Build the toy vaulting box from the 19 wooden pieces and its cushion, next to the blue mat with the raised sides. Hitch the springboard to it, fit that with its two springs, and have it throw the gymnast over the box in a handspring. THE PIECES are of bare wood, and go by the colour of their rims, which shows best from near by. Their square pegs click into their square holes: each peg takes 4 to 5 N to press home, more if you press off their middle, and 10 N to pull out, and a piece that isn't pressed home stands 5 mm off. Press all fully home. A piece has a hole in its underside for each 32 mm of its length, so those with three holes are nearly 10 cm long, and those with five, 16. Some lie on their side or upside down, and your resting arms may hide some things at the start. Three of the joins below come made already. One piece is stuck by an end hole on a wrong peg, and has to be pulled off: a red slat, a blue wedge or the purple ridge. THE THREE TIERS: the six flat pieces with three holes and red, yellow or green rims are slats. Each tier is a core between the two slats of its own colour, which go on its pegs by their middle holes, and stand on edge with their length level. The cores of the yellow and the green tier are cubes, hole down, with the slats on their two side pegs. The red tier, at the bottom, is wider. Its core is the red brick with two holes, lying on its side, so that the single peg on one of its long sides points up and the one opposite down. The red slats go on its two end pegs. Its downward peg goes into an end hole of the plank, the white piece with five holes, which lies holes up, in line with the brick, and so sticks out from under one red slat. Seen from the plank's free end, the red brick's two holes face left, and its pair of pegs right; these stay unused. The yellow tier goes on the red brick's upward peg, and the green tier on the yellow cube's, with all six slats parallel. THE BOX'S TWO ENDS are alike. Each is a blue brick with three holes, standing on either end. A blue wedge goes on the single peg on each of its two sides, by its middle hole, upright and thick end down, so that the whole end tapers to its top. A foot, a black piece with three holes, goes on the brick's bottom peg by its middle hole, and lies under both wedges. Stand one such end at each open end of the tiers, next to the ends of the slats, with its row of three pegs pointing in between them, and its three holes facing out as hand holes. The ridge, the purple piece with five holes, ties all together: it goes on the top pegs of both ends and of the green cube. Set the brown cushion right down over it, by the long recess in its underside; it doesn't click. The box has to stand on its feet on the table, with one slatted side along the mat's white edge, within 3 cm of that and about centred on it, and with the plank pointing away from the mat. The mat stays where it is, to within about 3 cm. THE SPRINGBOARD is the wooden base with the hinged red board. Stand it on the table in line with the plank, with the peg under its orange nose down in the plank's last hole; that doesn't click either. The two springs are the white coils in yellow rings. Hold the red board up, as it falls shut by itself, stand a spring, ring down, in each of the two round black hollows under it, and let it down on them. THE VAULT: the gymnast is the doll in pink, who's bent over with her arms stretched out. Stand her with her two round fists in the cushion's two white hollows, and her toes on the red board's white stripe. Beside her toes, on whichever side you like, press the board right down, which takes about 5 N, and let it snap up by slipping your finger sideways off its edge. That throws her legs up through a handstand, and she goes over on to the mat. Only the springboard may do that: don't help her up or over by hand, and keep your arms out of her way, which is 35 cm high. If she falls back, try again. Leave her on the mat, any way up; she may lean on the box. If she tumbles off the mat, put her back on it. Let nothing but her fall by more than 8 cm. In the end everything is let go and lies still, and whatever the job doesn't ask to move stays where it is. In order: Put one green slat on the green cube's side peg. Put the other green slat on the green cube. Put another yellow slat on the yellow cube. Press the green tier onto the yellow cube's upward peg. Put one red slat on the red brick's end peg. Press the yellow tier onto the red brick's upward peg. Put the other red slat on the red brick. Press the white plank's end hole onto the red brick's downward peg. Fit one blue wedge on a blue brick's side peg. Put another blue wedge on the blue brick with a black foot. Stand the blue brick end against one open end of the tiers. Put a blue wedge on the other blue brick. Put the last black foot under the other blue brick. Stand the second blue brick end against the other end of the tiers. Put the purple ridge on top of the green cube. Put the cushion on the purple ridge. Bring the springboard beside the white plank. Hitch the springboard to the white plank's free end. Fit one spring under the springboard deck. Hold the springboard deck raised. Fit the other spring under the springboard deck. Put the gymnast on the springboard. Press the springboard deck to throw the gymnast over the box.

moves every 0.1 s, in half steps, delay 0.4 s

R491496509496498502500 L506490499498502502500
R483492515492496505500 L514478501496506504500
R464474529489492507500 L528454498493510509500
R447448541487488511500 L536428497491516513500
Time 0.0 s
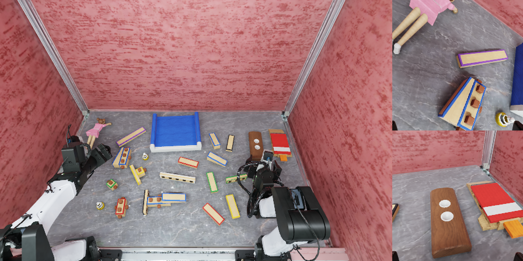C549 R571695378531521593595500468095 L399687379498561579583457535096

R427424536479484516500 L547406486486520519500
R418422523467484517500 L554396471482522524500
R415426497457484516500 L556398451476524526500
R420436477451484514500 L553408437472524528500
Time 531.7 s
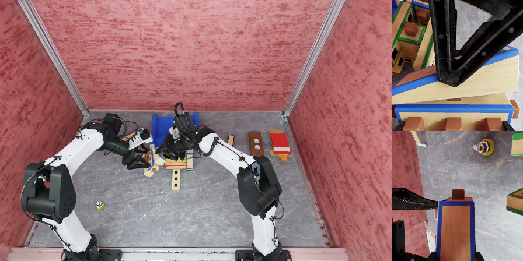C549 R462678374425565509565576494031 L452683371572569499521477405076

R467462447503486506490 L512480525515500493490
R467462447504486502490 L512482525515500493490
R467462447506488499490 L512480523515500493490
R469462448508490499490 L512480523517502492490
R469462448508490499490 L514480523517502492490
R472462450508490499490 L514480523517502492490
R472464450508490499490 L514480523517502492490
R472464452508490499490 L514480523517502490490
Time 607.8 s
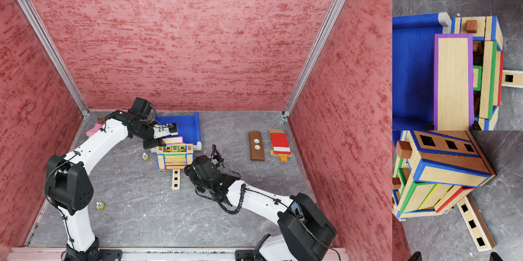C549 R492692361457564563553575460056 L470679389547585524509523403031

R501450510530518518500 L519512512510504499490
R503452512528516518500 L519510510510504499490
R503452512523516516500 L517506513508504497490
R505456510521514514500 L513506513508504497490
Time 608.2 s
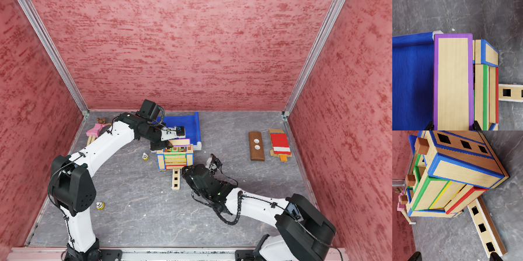C549 R490690360457555572549581467056 L475680389548584525505526404031

R505456508521514514500 L509508513508502497490
R506460503521514514500 L509514511506502499490
R508462505519514514500 L509508509506502499490
R509460507517512513500 L509498511508502497490
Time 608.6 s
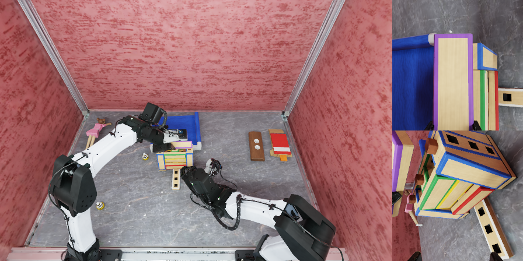C549 R490689360458550575546584471056 L477682388548584526504527404031

R507458511515512513500 L507496513508502497490
R507460511515512513500 L505494512506502497490
R507462511515512513500 L507490511506502497490
R507462509515510511500 L507490511506502497490
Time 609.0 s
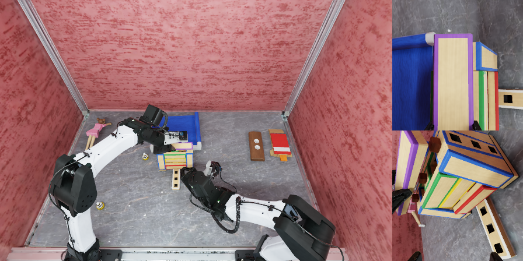C549 R489689359458548577545585472056 L477684388548584526503527404031

R507464509513510511500 L505490512506502497490
R507466509513510511500 L505490514506502497490
R507466509513510511500 L505490512506502497490
R507466509513510511500 L507490511506502497490
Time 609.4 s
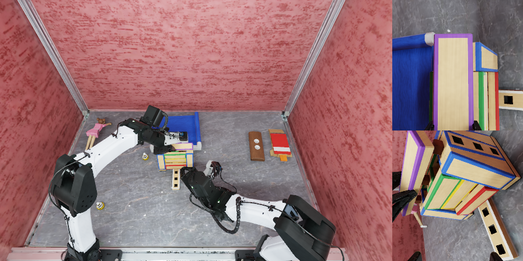C549 R489688359458547578544585473056 L477685388548584526503527404031

R507466509513510511500 L507490511506502497490
R507466509513510511500 L505490512506502497490
R507468507513510509500 L505490512506502497490
R504476506509506507500 L505490512506502497490
R502486504504504504500 L507490511506502497490
R502496502 L507490511506502497490
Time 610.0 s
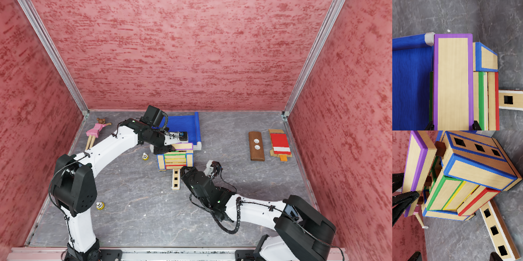C549 R490687360458545579543587474056 L477685388548584526503527404031

L507490511506502497490
L505490512506502497490
L505490512
L505492510
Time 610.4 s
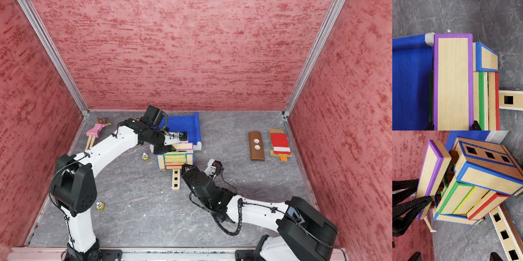C549 R490684360459541582540588475056 L477685388548584526503528404031

L505492508
L505492508
L505492508
L505492508
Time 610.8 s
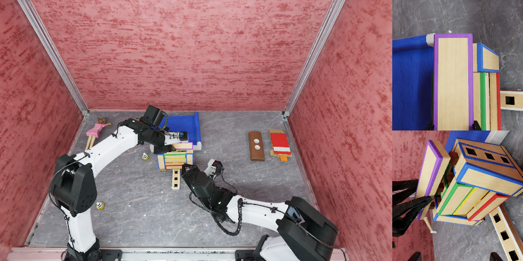C549 R490684360460541582540589475056 L477685388549583526503528404031

L505492508
L503496508
L503500508502500498490
L501504508
L498508504500500496490
L496510504
L494514503
L494516501
L496516498
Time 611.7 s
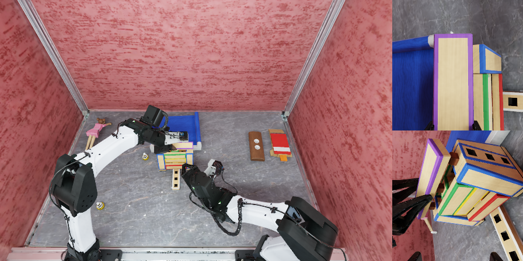C549 R490684360460541582539589476056 L478685389549583527503530405031

L500512496
L502512496
L504510496
L506512496
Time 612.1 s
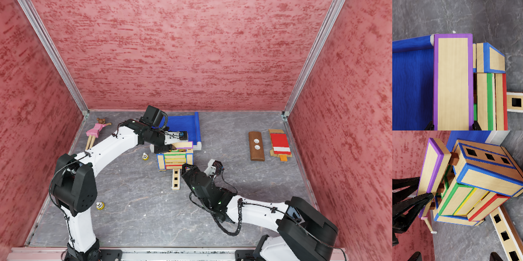C549 R490684360460541582539589476056 L477685390549582528503531405031

L508512495
L508512495
L504510496
L500508496
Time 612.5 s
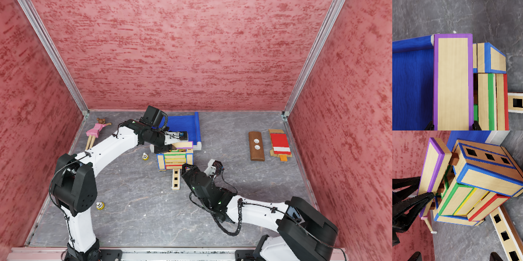C549 R490684360460541582539589476056 L477686390549582528503531405031

L498506496
L497506494
L497508492
L495508492
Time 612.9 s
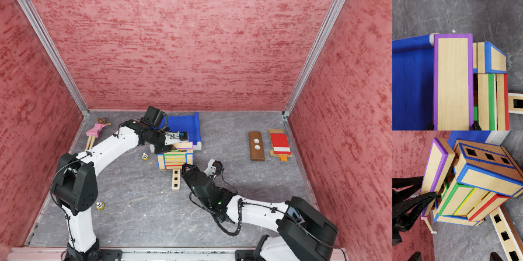C549 R490684360460541582539589476056 L478687390549582528503531405031

L497506492
L497504494
L499504494
L499506494
L501506494498500500490
L501506494
L501506494
L500506496
L500506496
L500506496
L500506496
L500506496
L500506496
L500506496
L500506496
L498506496
L498506496
L497506494
L497506494
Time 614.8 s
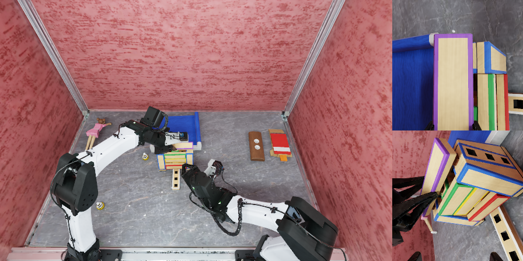C549 R490684360460541582539589476056 L478687390549582528503531405031

L497506494
L497504494
L497500494
L499498494
L499496494498500500490
L499498492
L497498490
L497500490496500500490
L497502488
L497502486494502503490
L497504484494502503490
L497504484494502503490
L497504484494502503490
L497504484494500503490
L497504486494500503490
L495502486494500503490
L495502488
L493502491
L493502491
L493502491
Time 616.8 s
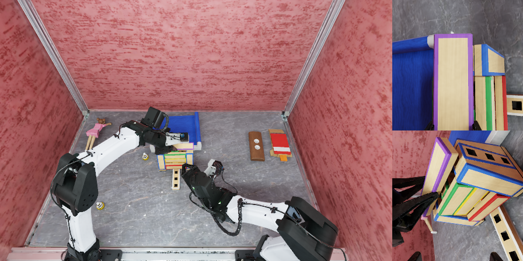C549 R490684360460541582539589476056 L478687390550582527503530405031

L493502491
L493502491
L495502490
L495500492
L496500494
L496500496
L496498496
L496498496
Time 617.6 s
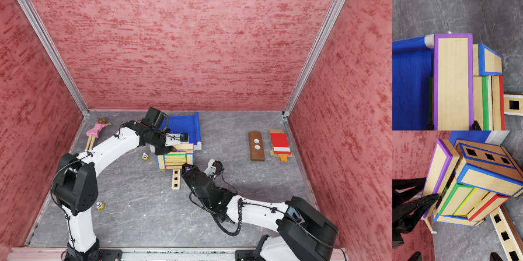C549 R490684360460541582539589476056 L478687389549583526502529404031

L496498496
L496498496
L496500496
L496498498
L496498500
L496498500
L496498502
L496498502
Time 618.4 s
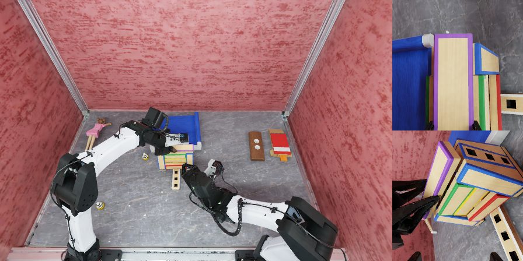C549 R490684360460541582539589476056 L478688388549583525502528404031

L496496502
L496496502502496500490
L496494502
L496492502504498500490
L496494502
L494494503
L496496504
L497496506
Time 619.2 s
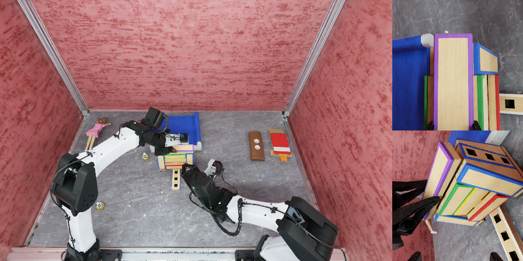C549 R490684360460541582539589476056 L478688388549583525502527404031

L499498506
L499498506
L499498508
L499498508
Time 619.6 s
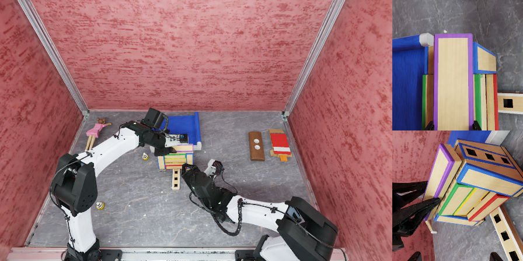C549 R490684360460541582539589476056 L478688388549583525502527404031

L499498510
L499498510
L499498512
L499498514
L499498514
L499498516
L499498516
L499498516
L499498516
L499498516
L499498516
L499498516
L499498516
L499498516
L499498514
L501498514
L503498512
L503498512
L503496510
L503496510
L503498510
L501498510
L503498510
L503498510
L503498510
L503498510
L501498510
L503498510
L503498508
L501498506
L501498506
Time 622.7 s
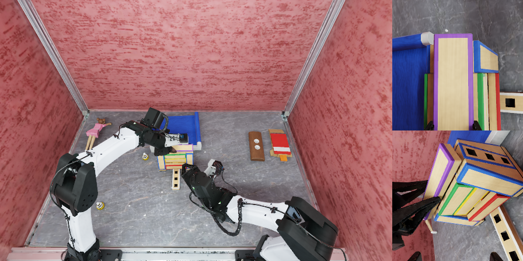C549 R490684360460541582539589476056 L478688388549583525502528404031

L503498506
L503496506
L501496506
L501494506
L501494506
L501494506
L501494506
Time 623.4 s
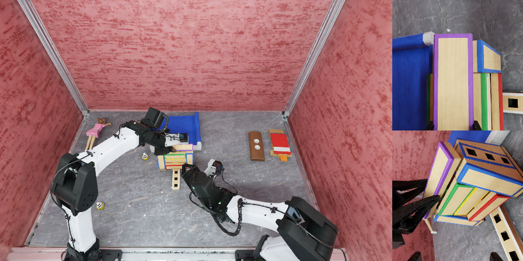C549 R490684360460541582539589476056 L478688389549583526503529404031

L501494506
L501494506
L501494506
L501494508
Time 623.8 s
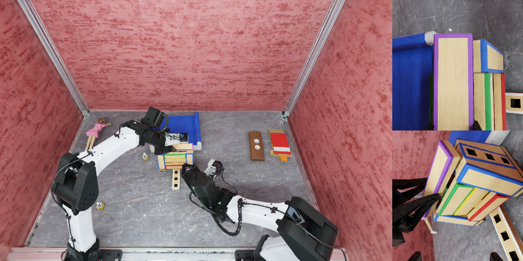C549 R490684360460541582539589476056 L477688390549583526503529404031

L501494508
L501496506
L501496506
L501496506
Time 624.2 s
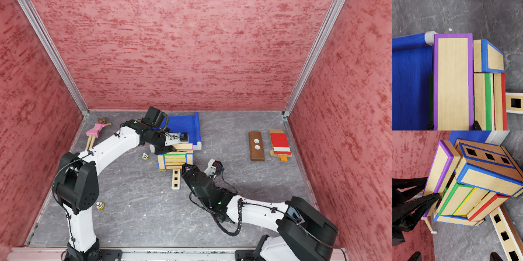C549 R490684360460541582539589476056 L477688390549584526502528404031

L501496506
L501496506
L501496506
L501496506
L501496506
L501494506
L503496506
L503496506
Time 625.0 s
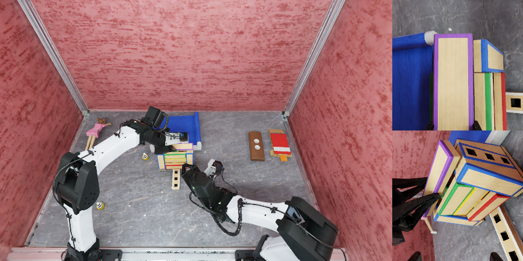C549 R490684360460541582539589476056 L477688390549584526502528404031

L503496506
L503494506
L503494506
L500494504
L500494504
L502496504
L502494504
L502496504
L500496504
L500494504
L502494504
L502496504
L502494504
L500496504502498500490
L500498504
L500500504500498500490
L501500506
L501500506494498501490
L500502504490498501490
L500504500486498501490
L499506490484500501490
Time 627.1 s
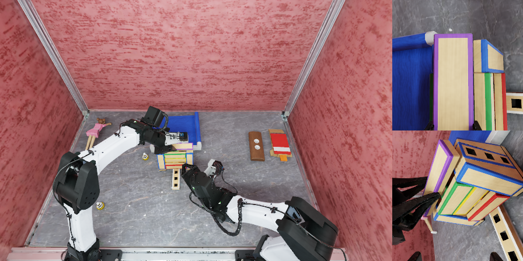C549 R490684360460541582539589476056 L477688391549583526502528404031

L501510484480500502490
L500510482478500502490
L500510480476500500490
L500512478474500500490
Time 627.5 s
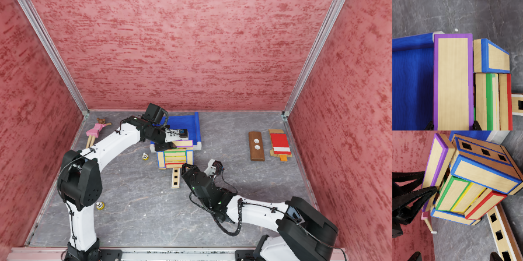C549 R490684360460541582539589476056 L477687394549584525503527404031

L500512476472502500490
L500512476470502501490
L500514474470500501490
L501514470468502501490
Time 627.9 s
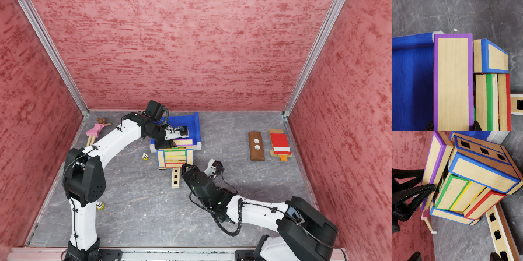C549 R490684360460541582539589476056 L477687395549585520503521402031

L501516466470502501490
L501516468472502500490
L501516466474502500490
L501514470474502502490
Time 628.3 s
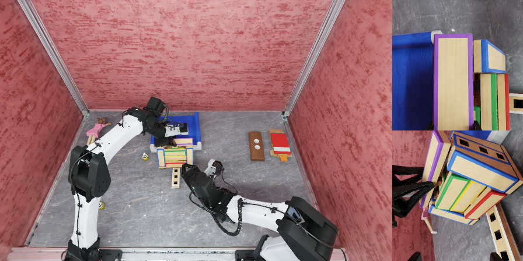C549 R490684360460541582539589476056 L477687396550586513504513401031

L500514472478500502490
L500514474482500502490
L500512474486500501490
L500512476486500501490
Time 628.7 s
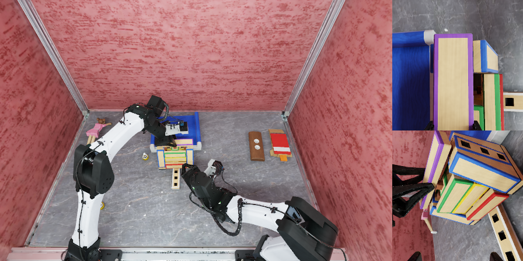C549 R490684360460541582539589476056 L478687395550586507503506400031

L500512476488500501490
L500512478488500501490
L502512478488500501490
L500512478488500501490
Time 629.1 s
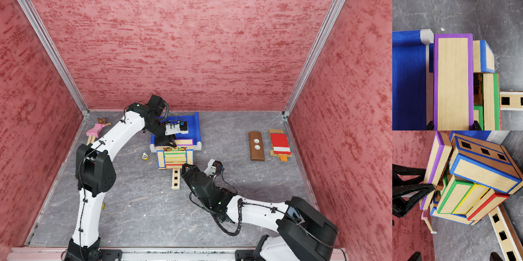C549 R490684360460541582539589476056 L477687394550587505503504400031

L500512478488500501490
L500512478488500501490
L500512478488500501490
L500512478488500501490
L502512480490500501490
L501510484492500501490
L501510488494500503490
L501510486494500503490
L501510488494500503490
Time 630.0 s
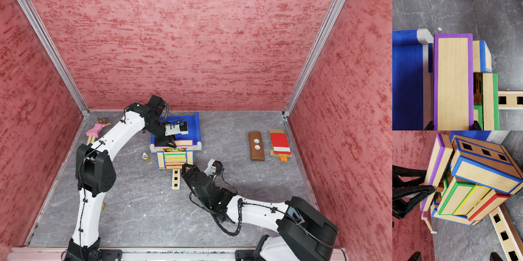C549 R490684360460541582539589476056 L477688393550587503503501400031

L501510486494500503490
L501510488494500503490
L501510488494500503490
L501510488494500503490
L501510488494500503490
L501510488494500503490
L501508488494500503490
L501510488494502503490
L499506490494502503490
L499504490494502501490
L499502490492502501490
L501498492492502501490
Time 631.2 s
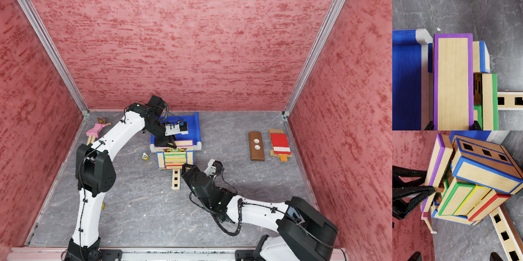C549 R490684360460541582539589476056 L477688393550587502504501400031

L501498490490502501490
L501500492490502501490
L501498490488502501490
L501498490488502499490
L501498490488502499490
L499500488488502499490
L501498488488502499490
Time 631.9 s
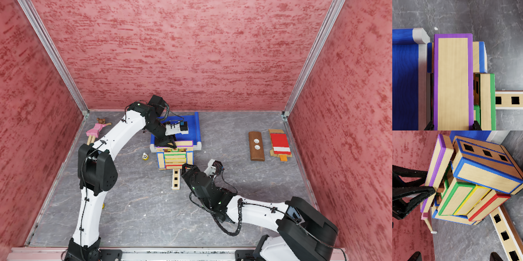C549 R490684360460541582539589476056 L478688393549587499504497400031

L501500488488502499490
L501500488488502499490
L501500488488502499490
L501500486488502499490
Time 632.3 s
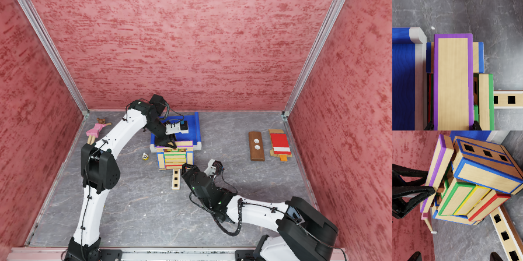C549 R490684360460541582539589476056 L478688393549587496504493400031

L501500486488502499490
L501500486490502499490
L501500486492502499490
L501500486494502499490
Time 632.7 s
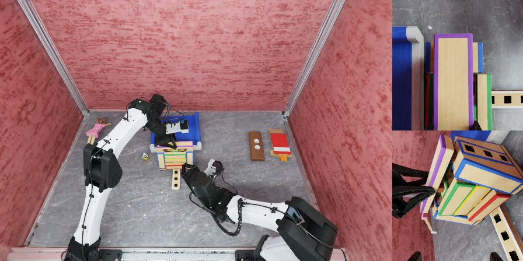C549 R490684360460541582539589476056 L478688392549587493504489401031

L501500486494502499490
L501500486494502499490
L501500484494502501490
L501500484494502501490
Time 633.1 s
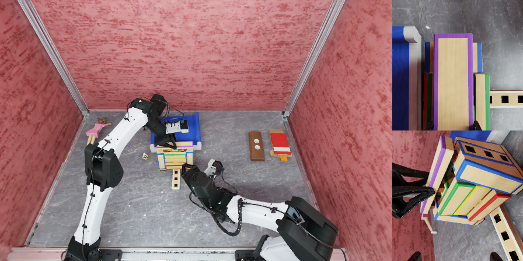C549 R490684360460541582539589476056 L478688392550586492504488401031

L501500486
L499500486
L501500486
L501500486
L501500486
L501500486
L501500486
L501500486
L501500486
L501500486
L501500486
L501500486
L501500486
L501500486
L501500486
L501500486
L501500488
L501500488
L501500490
L501500490
L501500488
L501498484494502501490
L500498482494502501490
L498498482492502501490
L498498480492502501490
L498498478492502501490
L500498478492502501490
L498498480492502501490
L498498480492502501490
L498498480492502501490
L498498480492502501490
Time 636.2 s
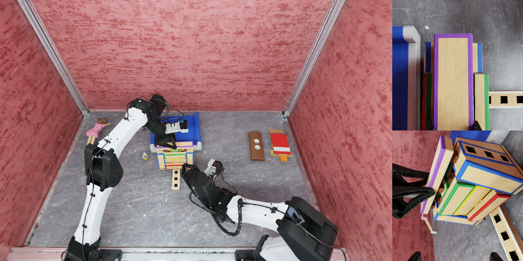C549 R490684360460541582539589476056 L478688392551586491504487401031

L498498480492502501490
L498498480492502501490
L498498480492502501490
L498498482494502501490
L498498482494502501490
L499498484
L499498486
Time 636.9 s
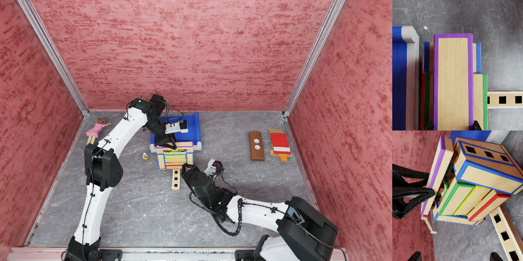C549 R490684360460541582539589476056 L477688392551586490504486401031

L499498486
L499498484
L497498484496502504490
L496496482496502504490
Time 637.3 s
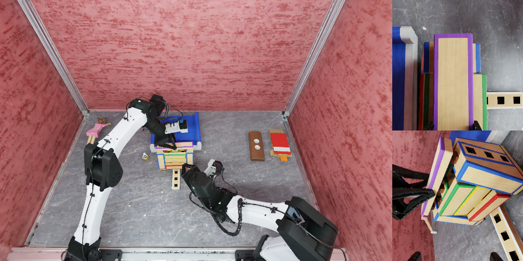C549 R490684360460541582539589476056 L477688391552585489504485401031

L496496482496502504490
L496496482496502504490
L496496482496502504490
L496496482496502504490
L496496482496502504490
L497496484496502504490
L497496484496502504490
L497496484496502504490
L497496484496502504490
L497494484
L497494486
L499492488498502504490
L499490492
L502490498
L502490502
L502490504506502499490
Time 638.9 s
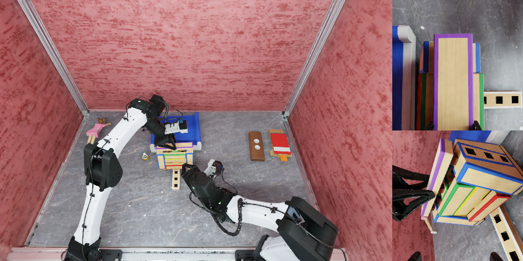C549 R490684360460541582539589476056 L477688390551585487504483402031

L503490506506502499490
L503490506506502499490
L503490506506502499490
L503490506506502499490
